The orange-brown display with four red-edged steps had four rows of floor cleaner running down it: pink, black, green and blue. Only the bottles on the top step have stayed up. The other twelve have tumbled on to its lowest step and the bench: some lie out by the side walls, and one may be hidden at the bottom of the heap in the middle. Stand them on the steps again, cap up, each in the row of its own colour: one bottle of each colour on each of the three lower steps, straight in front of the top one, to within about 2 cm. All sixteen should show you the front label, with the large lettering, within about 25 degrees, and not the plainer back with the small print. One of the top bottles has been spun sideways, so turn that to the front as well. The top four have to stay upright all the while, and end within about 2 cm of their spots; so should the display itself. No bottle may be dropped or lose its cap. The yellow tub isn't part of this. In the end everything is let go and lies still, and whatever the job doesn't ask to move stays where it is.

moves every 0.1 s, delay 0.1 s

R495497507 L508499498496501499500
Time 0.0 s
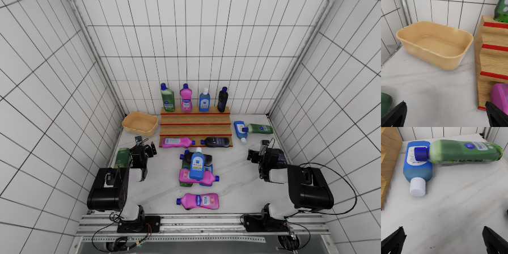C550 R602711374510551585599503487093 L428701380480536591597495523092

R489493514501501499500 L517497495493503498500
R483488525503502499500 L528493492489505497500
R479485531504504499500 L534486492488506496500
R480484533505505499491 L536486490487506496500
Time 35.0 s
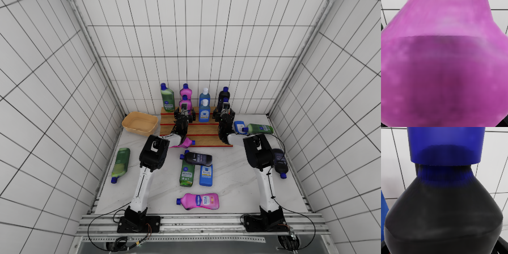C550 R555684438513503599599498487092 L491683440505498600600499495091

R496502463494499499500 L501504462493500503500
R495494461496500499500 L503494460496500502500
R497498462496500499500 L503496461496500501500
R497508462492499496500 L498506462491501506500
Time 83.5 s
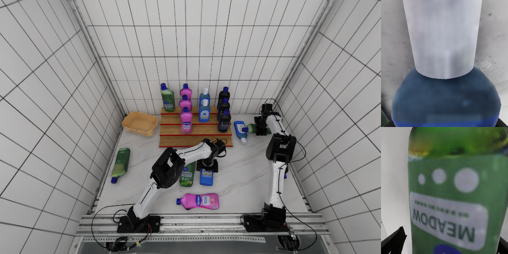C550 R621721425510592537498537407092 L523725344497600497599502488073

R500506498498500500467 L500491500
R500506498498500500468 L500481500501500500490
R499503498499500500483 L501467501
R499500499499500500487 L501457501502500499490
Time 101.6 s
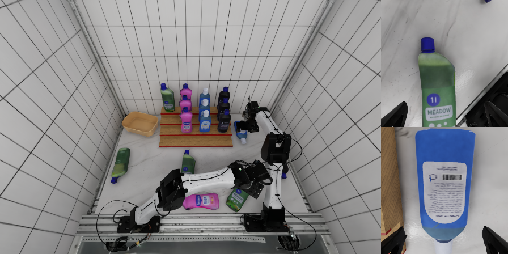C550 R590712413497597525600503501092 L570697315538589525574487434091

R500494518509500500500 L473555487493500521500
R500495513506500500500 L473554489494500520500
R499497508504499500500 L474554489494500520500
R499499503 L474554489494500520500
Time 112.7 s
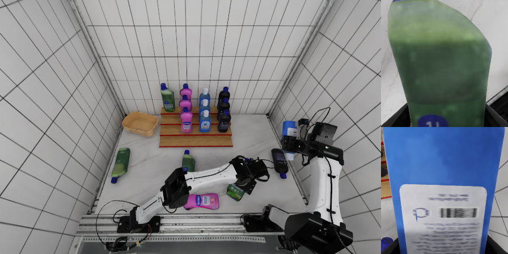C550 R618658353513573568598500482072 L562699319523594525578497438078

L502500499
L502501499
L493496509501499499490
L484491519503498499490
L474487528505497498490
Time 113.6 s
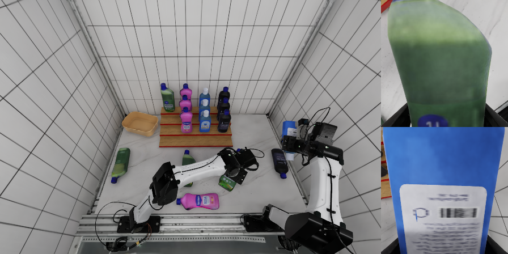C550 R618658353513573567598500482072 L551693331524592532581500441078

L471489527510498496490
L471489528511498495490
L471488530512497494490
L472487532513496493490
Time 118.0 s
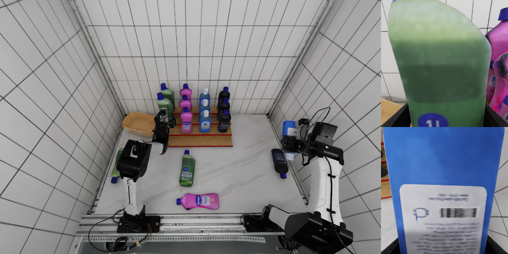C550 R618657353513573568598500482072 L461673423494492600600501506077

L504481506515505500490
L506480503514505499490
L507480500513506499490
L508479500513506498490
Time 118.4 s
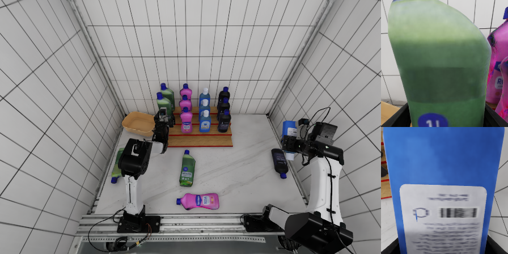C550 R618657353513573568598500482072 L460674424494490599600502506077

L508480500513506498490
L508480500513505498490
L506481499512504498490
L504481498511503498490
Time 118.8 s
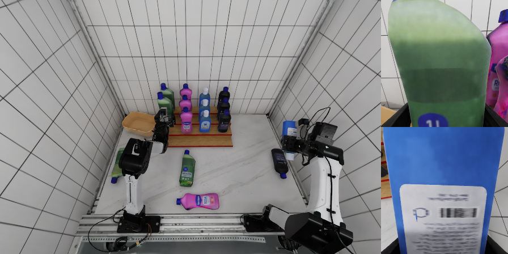C550 R618657353513573568598500482072 L461673425497487599600502503077

L502481497510502498490
L500482497508501498490
L499486498506500499490
L499491498504499499490
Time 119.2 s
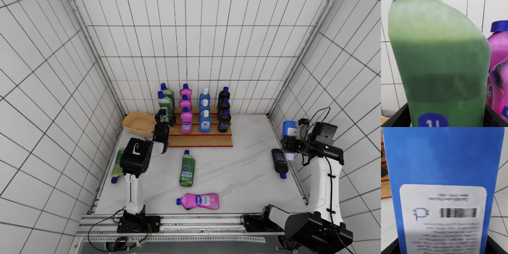C550 R618657353513573568598500482072 L462669424499480598600500501077

L498496499
hold
L499503500
L499504501
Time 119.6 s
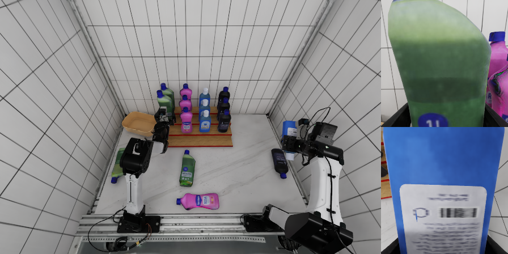C550 R618657353513573568598500482072 L462667424499478597600499501077

L499504501
R498507498499505502490 L499504504
R496514496497509504490 L499504508498501501490
R494524492495516506490 L499509516499502502490
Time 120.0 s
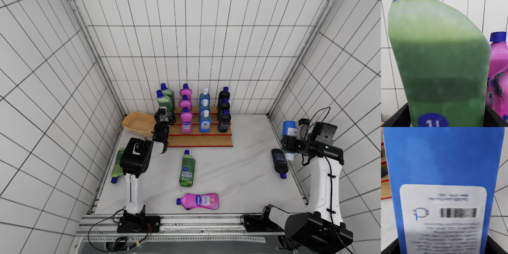C550 R618658353514573567598501479072 L462667425498477597600499501077

R492532489493521508490 L499515522498503503490
R493535486493525509490 L500527526498504503490
R496533485494528509490 L502536525497505504490
R498533484494530509490 L504540520498505503490
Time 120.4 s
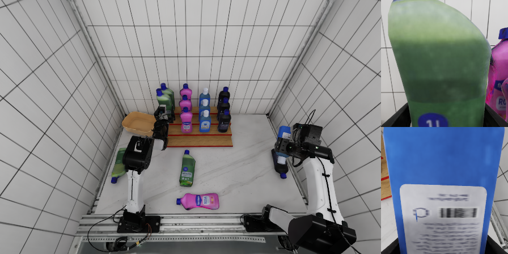C550 R613668351516580557592508462072 L460672433499477597600500501077

R498533483494531508490 L505538514499505503490
R498534482494531508490 L505525507501504502490
R498537481493531508490 L505513502503503501490
R498538480492531507490 L504510500500502501490
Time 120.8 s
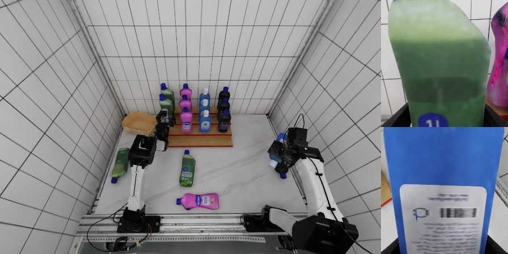C550 R610677348521585548578514440072 L461684436502479598600502498077

R497539479491531507490 L503519500496502501490
R497542479490531506490 L503527501492502502490
R497543477489532506490 L503536501489502502490
R497543476488532505490 L503541501488502502516
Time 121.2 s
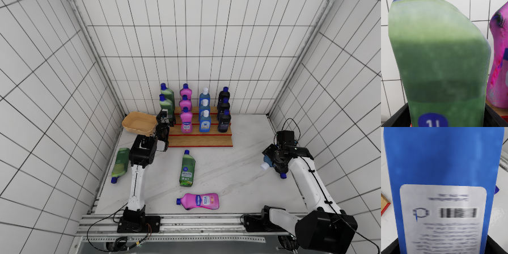C550 R606686346523589538561518423072 L461684436502478598600503498077

R497541475488532505490 L503546501486502502516
R497541474488532504490 L503549501485502503513
R497541473488531504490 L503561502480501503500
R497540472487530503490 L502564499479501504500
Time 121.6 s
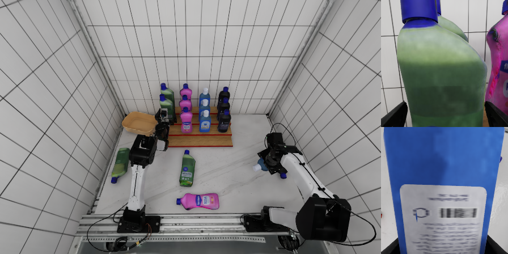C550 R602698343521595524532516407072 L461679436503472596600502498091

R498538472487529502490 L502561495480501503500
R499533474488526501490 L502555486482501503500
R500529475489522500490 L502551479483501503500
R500525475490518500490 L502541471485501502500
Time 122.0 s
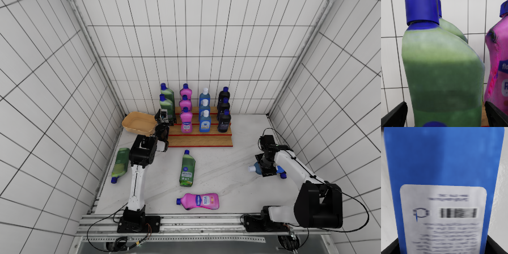C550 R600706341520597513509512401072 L460681434503472596600502498091

R500523475489515499490 L503524468489501502500
R500523474488513499490 L502514466492501501500
R501524473488512499490 L503514466493501501500
R501523472488511499490 L508530466484502502500
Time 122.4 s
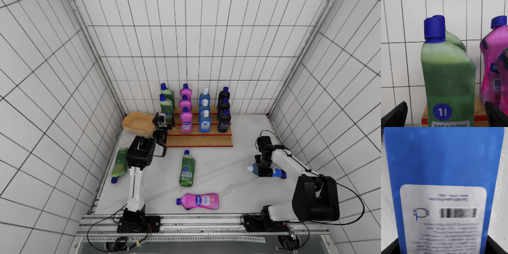C550 R599711341518598509492510401072 L459676423502466594600501498091

R502522471488510499490 L512542464476502503500
R503517472488507498490 L516547464469503503500
R504514473488504497490 L518553467463504502500
R505511472488502497490 L519566470457504503500
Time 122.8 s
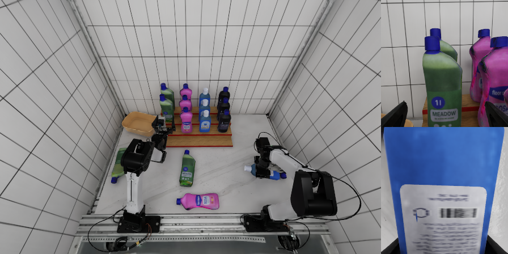C550 R598715341517598507484509402072 L462671411505472596600500495091

R505510472488501496490 L513575480459503504500
R505509471488500496490 L508581488463501505500
R505509471488500496490 L502582493467500505500
R505507474489500496490 L501579493470500505500
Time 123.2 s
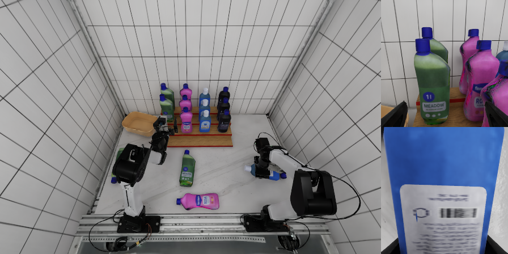C550 R598716339516599505483508402072 L465672408508484598600499492091

R505504479491500496490 L501572492473500505500
R504501486493500497490 L506574481467501505500
R504500491496500498490 L513573471462503505500
R502500495 L518563464460504504500
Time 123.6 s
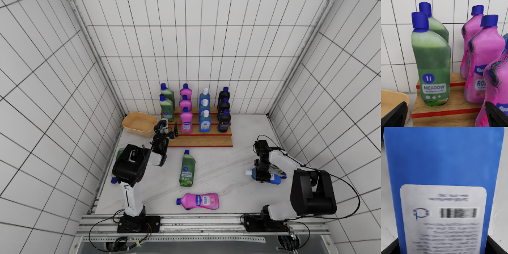C550 R599717335519598498483501401072 L466681406508497600600499492091

R501500498 L518552461461504503500
L516555459459503504500
L515564457456503505500
L508564465463501506500
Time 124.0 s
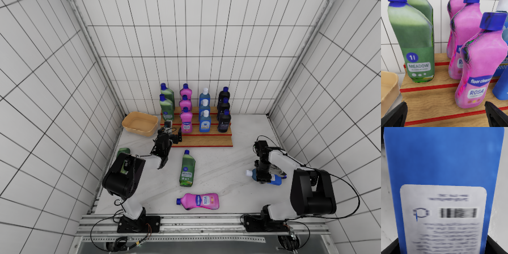C550 R599717334519598497483500401072 L475685396515522596599495486091

L507560464463501507500
L508552462464501506500
L512544456462502506500
L513538453462502505500
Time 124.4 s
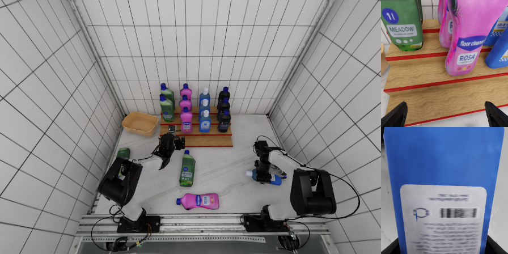C550 R599717334519598496483500401072 L480695388517546587599493485091

L511540449460502506500
L509544445459502507500
L509545441458502508500
L508542439458502508500
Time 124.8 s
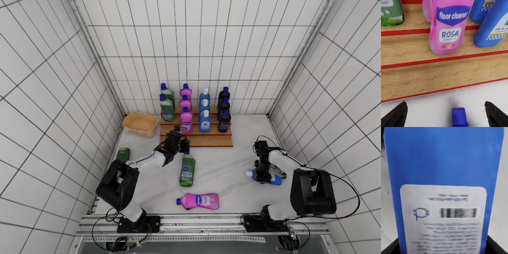C550 R599717334519598496483500401072 L486697380519563575598490484091

L507539439458501508500
L503540441459501509500
L500542441460501510500
L493540449467500511500
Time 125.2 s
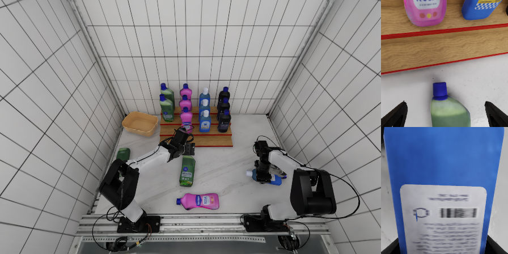C550 R599717334519598496483500401072 L494700370521581554598486484091

L491534453471500510500
L490529457473500510500
L492526460475500509500
L493524461475501509500
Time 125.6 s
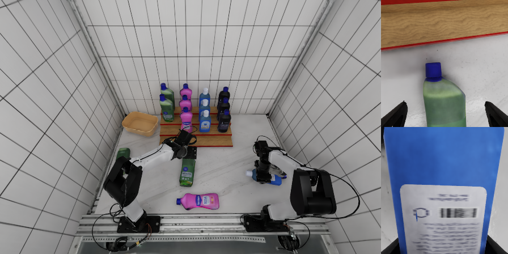C550 R599717334519598496483500401072 L495704364519589542598485486091

L490524463478501509500
L489523464479500510500
L488522465480500510500
L489521465480501510500
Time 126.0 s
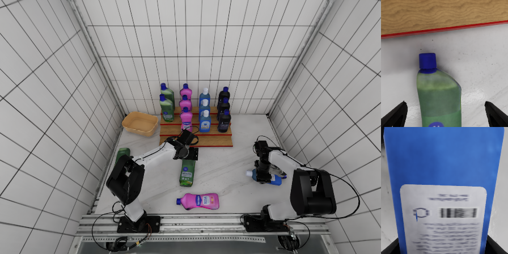C550 R599717334519598496483500401072 L497705360519592535598485487091

L489520466480501509500
L489520465479501509500
L489520466480500509500
L488519468482500510500
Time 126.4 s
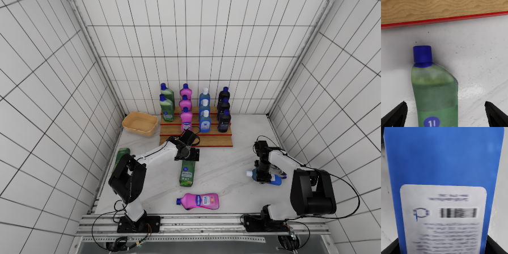C550 R599717334519598497483500401072 L498706358519593530598485487091

L486518469483500510500
L484517472485500509500
L484516473485500509500
L484516474486501509500
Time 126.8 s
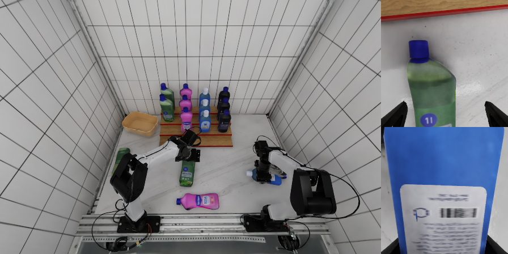C550 R599717334519598497483500401072 L499706357518594528598484487091

L483516474486501509500
L484515476487501509500
L485512479489500508500
L488508482491500506500
